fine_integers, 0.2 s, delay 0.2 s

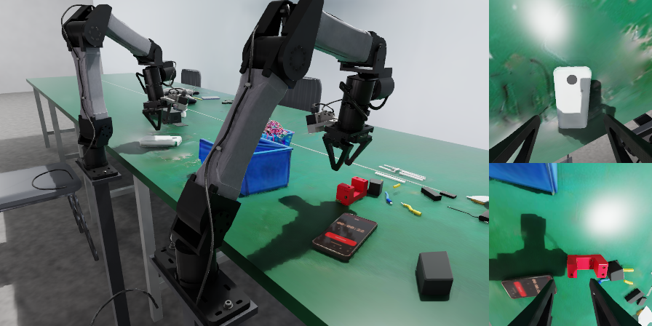R 413 -261 98, -1 12 -99, 100 7 -1, 51. L 262 417 80, 9 -8 -99, -65 -76 0, 92. Camera -200 -702 361, 56 75 -35, 80 -60 0
41294,-26123,9757,-20777,-22306,-1157,5095,26183,41725,8000,28999,-10672,1743,9155

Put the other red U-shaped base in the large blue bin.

42077,-26758,9529,-20199,-22260,-1718,5218,26190,41716,8000,28980,-10671,1772,9196
